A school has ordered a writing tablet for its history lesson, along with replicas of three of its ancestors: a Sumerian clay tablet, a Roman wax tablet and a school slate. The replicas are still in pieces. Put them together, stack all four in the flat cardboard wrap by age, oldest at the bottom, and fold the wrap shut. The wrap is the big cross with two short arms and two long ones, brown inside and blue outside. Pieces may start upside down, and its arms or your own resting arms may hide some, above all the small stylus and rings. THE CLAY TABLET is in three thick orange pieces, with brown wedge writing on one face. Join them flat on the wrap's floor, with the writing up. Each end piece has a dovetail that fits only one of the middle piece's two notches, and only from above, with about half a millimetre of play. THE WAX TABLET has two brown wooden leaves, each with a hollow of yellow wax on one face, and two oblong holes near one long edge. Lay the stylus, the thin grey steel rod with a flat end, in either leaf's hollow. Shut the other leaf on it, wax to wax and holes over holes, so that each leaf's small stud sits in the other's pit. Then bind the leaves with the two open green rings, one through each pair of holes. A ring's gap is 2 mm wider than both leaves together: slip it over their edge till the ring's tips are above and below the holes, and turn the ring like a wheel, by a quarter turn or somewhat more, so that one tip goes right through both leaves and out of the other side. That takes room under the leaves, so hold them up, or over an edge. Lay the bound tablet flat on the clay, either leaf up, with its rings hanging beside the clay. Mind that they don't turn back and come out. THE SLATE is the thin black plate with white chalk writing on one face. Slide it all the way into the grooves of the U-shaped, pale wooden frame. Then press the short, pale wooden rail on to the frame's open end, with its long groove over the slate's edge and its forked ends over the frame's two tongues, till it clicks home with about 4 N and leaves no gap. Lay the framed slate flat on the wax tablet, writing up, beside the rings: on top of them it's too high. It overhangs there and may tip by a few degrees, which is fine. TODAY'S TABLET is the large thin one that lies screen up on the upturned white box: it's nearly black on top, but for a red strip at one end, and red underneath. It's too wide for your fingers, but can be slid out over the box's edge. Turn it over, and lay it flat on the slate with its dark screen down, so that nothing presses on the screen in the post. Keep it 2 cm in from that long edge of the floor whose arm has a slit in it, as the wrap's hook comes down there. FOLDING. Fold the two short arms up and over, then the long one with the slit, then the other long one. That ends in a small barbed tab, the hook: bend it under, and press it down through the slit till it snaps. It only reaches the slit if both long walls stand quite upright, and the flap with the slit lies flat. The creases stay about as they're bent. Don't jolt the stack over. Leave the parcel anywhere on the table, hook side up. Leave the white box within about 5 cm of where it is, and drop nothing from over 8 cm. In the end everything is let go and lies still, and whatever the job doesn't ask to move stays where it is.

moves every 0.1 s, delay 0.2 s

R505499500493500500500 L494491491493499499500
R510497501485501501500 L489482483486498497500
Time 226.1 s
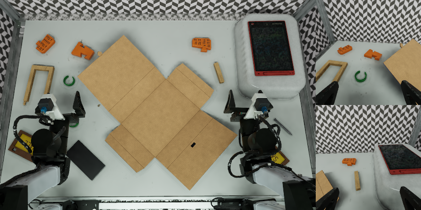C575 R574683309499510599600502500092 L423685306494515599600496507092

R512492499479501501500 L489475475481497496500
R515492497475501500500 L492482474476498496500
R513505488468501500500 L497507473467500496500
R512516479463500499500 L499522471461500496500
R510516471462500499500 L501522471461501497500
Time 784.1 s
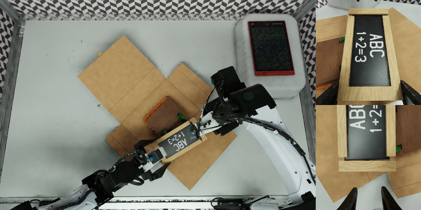C575 R543687282481598495449495586036 L507699260575545548552505415084

L502496501
L502496501
L502496501
L502496501
L502496501
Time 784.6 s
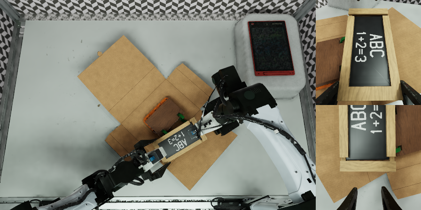C575 R542687281481598494448495585036 L507699260575545548552505415084

L502497501
L502497500
L501498500
hold
hold
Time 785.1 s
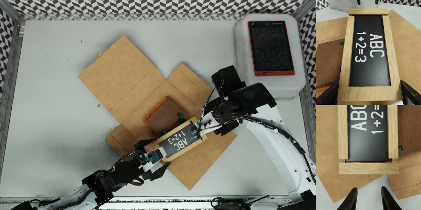C575 R542687281481598494448495585036 L507698260576544549552505415084

R497502499
R494503497499499500500
R491505496
R490506496
R488507495
R487508495
R487508494498500502500 L502495501501501498490
R488508492497500503500 L504491502502501496490
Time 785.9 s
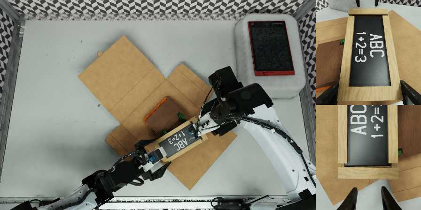C575 R540687281481598493447496585036 L507698260576544549552505415084

R487507490496499504500 L505487503503501495490
R486506488495499505500 L506485504504500494490
R487505488496499505500 L506485504504500494490
R488505489496499504500 L506485504503500494490
R489505489496499503500 L505487503503500495490
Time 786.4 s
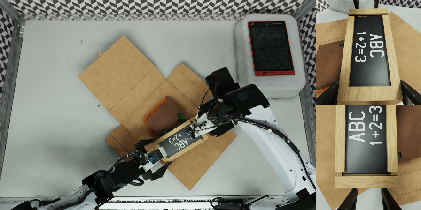C575 R538688280479597492448496585036 L507697260576542549552505415084

R489505489496499503500 L505487503503500495490
R489505489496499503500 L505487503503500495490
R489505489496499503500 L505487503503501495490
R489505489496499503500 L506487503503501495490
R489505490496499503500 L505487503503500495490
R491504490496499503500 L505487503503500495490
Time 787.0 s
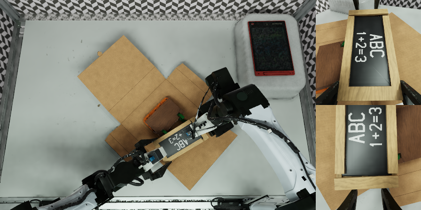C575 R538688280479597492448496585036 L507697260576542549552505415084

R492503491497498503500 L505487503503501494490
R492503491497498503500 L506487503503501494490
R492503491497498503500 L506487503503501494490
R493502491497498503500 L506486503503501494490
R493501491497498503500 L506486503503501494490
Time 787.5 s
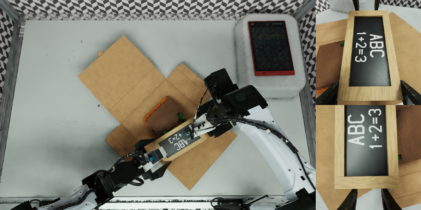C575 R538689280478597492449496586036 L507697260576543549552505415084

R492501491497498503500 L506486503503501494490
R492501491497498503500 L506485503503501494490
R498501495498499501500 L504492502502501496490
R502501499500499499500 L501498500500501499490
R506501502502500497500 L499504499499501501490
R510501506503500495500 L496510497498500504490
R513501508504501494500 L495514496497500505490
R515501510505501493500 L493517496496500507490
R515501510505501493500 L492518496496500507490
R514500509505501494500 L492518496496500507490
R512500508504501495500 L492518496496500507490
R511500508504501495500 L492518496496500507490
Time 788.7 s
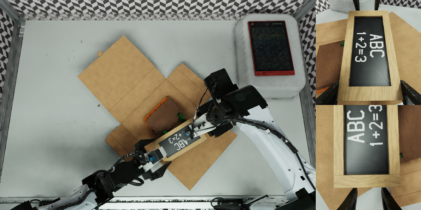C575 R539689280481598493449496586036 L507697260576543549552505415084

R510500507504501496500 L492518496496500507490
R510500507504501496500 L493517496496500506490
R510500507504501496500 L494515496496500505490
R510500507504500496500 L495511497497500504490
R510500507504500496500 L496510497498500503490
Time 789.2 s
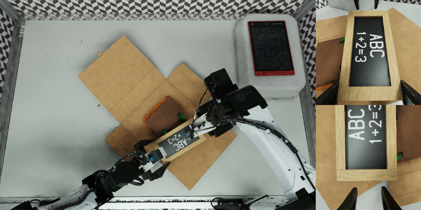C575 R539689280481598493449496586036 L506699260575546549552505415084

R510500507504501496500 L496509497498500503490
R510500507504501496500 L496508498498500502490
R510499507503500497500 L498504499499500501490
R511498507502500498500 L499502499499500500490
R511498507 L500500499500500499490
R512497506501500499500 L501497500501500498490
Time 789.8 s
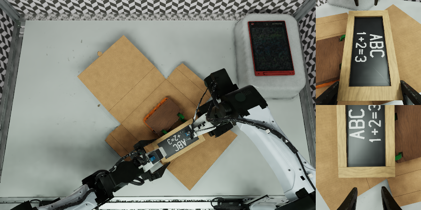C575 R539689280481598493448496586036 L506700259574546548552505415084

R511496505500499500500 L502494501501500497490
R510495505 L503493502502500496490
R509495506 L503494502501500497490
R508495506 L502495501
R508496506 L502497500
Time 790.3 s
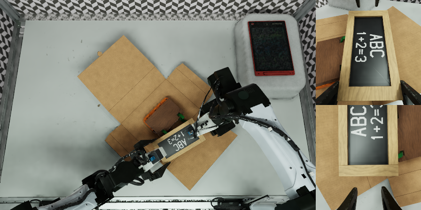C575 R540689280479597491448497585036 L507699260575545549552505415084

R508496506 L502497500
R508496506 L501497501
R508496506 L501497501
R509496507 L501497500
R509496507 L502497500
R508497506 L502497500
R506498504 L502497500
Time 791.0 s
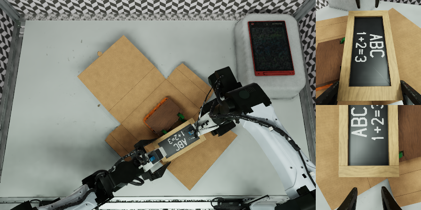C575 R541689281479597491448497585036 L507699260575545549552505415084

R506498504 L502497500
R506498504 L501497501
R506498504 L501497501
R506498504 L502497501
R506499504 L502497500
R505499504 L502497500
R504499502 L502497500
R503499502 L502497500
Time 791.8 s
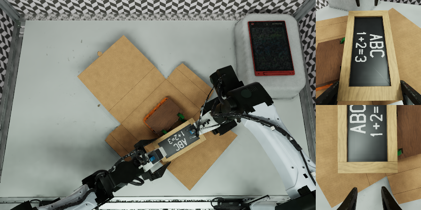C575 R541688281480598492448496585036 L507699260575545549552505415084

R502500501 L502497500
R502500501 L501497501
R502500501 L501497501
R502500501 L501497501
R502500501 L502497500
L502497500
L502497500
L502497500
L502497500
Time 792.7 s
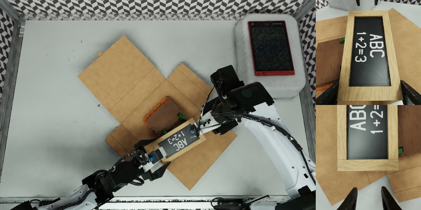C575 R542688282481598492448496585036 L507699260575545549552505415084

L502497500
R501489502 L502497500
R502479503 L502497500
R506469511500506500500 L499488516497495501490
R509466515499511499500 L496480532493490503490
R511479517497517498500 L485475536490488506490
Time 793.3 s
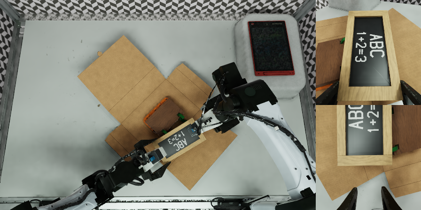C575 R542682285480598496449493585036 L507698260575545549552505415084

R511492517495520498500 L472480530487488509490
R509503510494518498500 L469500513485492512490
R508505514495520498494 L469516512483493516490
R508503518497522498494 L470524517482492517490
R506500518499519499500 L475521516485493515490
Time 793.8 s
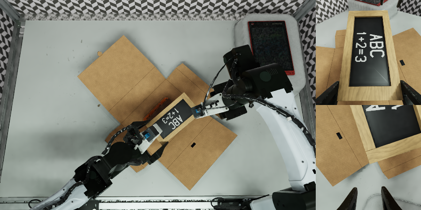C575 R546677292480598498466495594033 L501685275566550557565502424084

R508501520500521499500 L482530515488494512490
R510502523500524499500 L488541511489496510490
R512502529500527499495 L492537506491498508490
R513503532501529500495 L494523503495498505490
R514503532501529500494 L498506500
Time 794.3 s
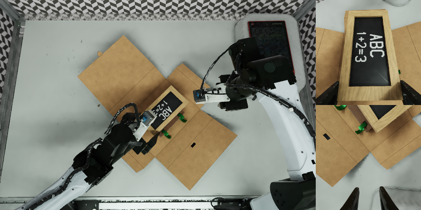C575 R550676300482598503492496600028 L494694282553566554571500430084

R514502531501529500500 L499503500
R514502533502530501500 L499503500
R515503532502530501500 L499502500
R516504531502530501495 L499503500
R516503532503530501495 L499503500
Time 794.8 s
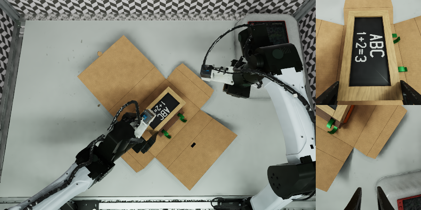C575 R557677311485598509526496597023 L494695282552566554572500430084

R517503532504530502495 L499502500
R518503532504530502500 L499503500
R519503532504530502500 L498503501
R520503533504530502500 L498503501
R520504532505530503495 L499503500
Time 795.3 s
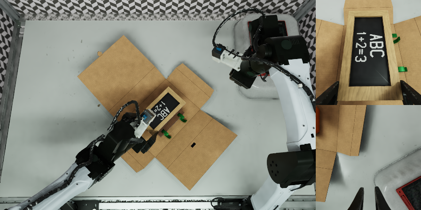C575 R564677321488598515557494582016 L494695282552566554572500430084

R521504531505530503495 L499503500
R522504530505530503500 L499503500
R523504531505529503500 L499503500
R523505530505529504500 L499503500
R524505529506530504500 L499503500
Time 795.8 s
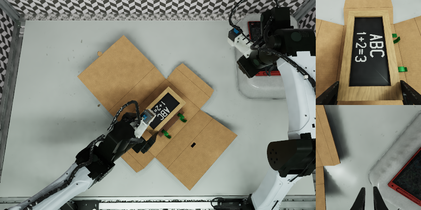C575 R573678330492598521582495557012 L494695282552566554572500430084

R525505528506530504500 L499503500
R525504529507530503500 L499503500
R526503530507529504495 L499503500
R526504529508529504495 L498503500
R526507526507528504492 L498503500
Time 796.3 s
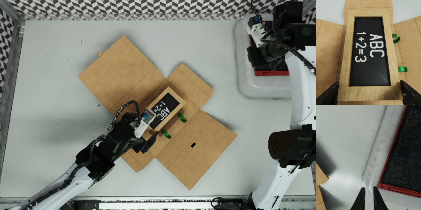C575 R582680337496596526597497526008 L494695282552566554572500430084

R524509523507526503500 L498503500
R520509522507522503500 L499503500
R513511519506516502500 L499503500
R508513516505510501500 L499503500
R504515514504506500500 L499503500
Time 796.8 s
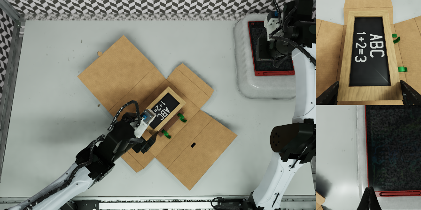C575 R591682342500595530600500498000 L494695282552566554572500430084

R503517512503504500500 L499502500
R503514512504504499500 L498503500
R503512512505503499500 L498503501
R503511511505503499500 L498503500
R502504511506503499500 L499503500
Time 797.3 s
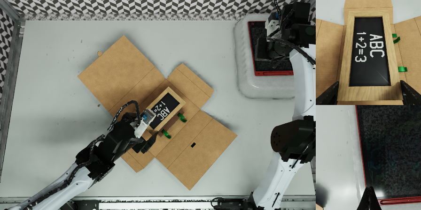C575 R591688343501596529600501494000 L494695282552566554572500430084

R502496512507503499500 L499503500
R502491511507502499500 L499502500
R502490510507502499500 L499502500
R502491509506502499500 L499503500
R502491509506502499500 L499503500
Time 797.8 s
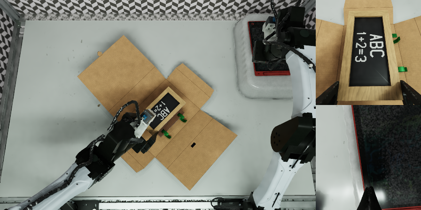C575 R591692344501596529600501493000 L494695282552566554572500430084

R502490508506502499500 L499503500
R502490508506502499500 L499502500
R502491508506502499500 L499502500
R502491508505502499500 L499502500
R502491508505502499500 L499502501
R502490508505502499500 L498503501
R502490508505502499500 L499502500
R502490508505502499500 L499502500
R502490508506502499500 L499507501
R502490508506502499500 L499510502
R502490508505502499500 L499513502499500501490
R501491507505501499500 L498512501
R501491506505501499500 L497512500
R501491506505501499500 L497513499
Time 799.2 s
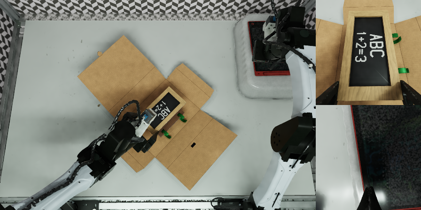C575 R592692344501595530600501492000 L494697283552566554572500430084

R501491506504501499500 L496515498
R501491505504501499500 L496515498
R501491505504501499500 L496512498
R501491505504501499500 L497509498
R501491505504501499500 L497507498
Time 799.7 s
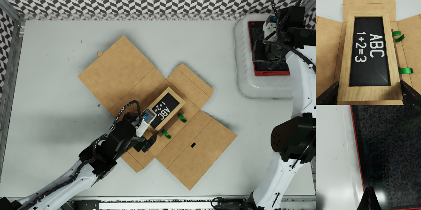C575 R592691345501595530600501492000 L494699283552566554572500431084

R501491505504501499500 L497508498
R501492505504501500500 L496508497
R500492505504501500500 L496509497
R500493504503500500500 L496508497
R500494503 L496508497
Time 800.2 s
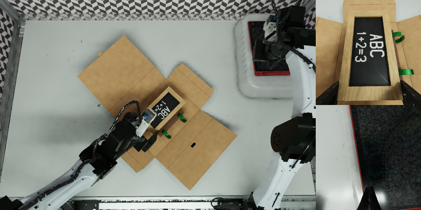C575 R592691345502595531600501492000 L495699283552566554572500431084

R499495502 L496509497
R499495502 L496509497
R499495502 L496508497
R500495502 L496509497498500502490
R500495502 L496509497
R500495502 L496509497498500502490
R500495502 L496508497
R499495502 L496508497
R499495502 L496508497
R500495502 L496508497
R500495502 L496507497
R500495502 L496507497
R499495502 L496507497
R500495502 L496508497
R500495502 L496508497
R500495502 L497507497
R499495502 L497505498
R500495502 L497504498
R500495502 L498504498
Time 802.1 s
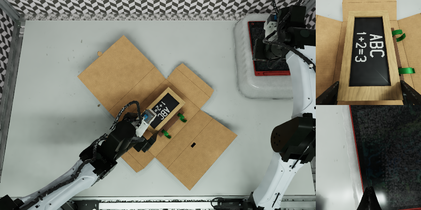C575 R592691346502595532600501492000 L494700283552566554572500431084

R499495502 L498504498
R500495502 L498504498
R500495501 L498504498
R499495502 L498505498
R500495501 L497504498
R500496501 L498504498
R499496501 L498503498
R499497501 L498503498
R500497501 L498503498
R500497501 L498503498
R499497501 L498503499
R499497501 L499503499
R500497501 L499502499
R500497501 L499502499
R499497501 L499504499
R499497501 L499506499
R500497501 L499508499
R499497501 L500508500
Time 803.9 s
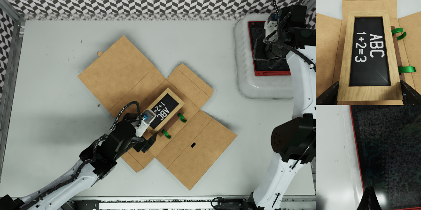C575 R592690346502595533600501492000 L494701283551567553572500431084

R499497501 L501504501
R500498501 L501502501
R499497501
R499497501
R500497501
